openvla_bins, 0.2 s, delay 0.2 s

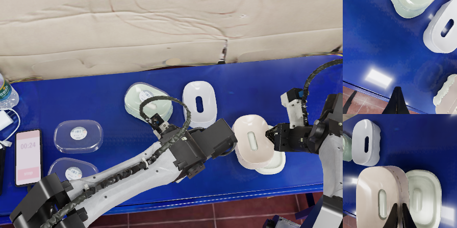R 249 51 895, -43 -5 90, 90 5 43, 8. L 30 99 857, -1 6 100, 77 -64 5, 0. Camera 932, 0 -40 -92

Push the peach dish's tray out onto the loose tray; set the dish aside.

142 128 133 128 131 132 8 150 123 127 128 142 142 0
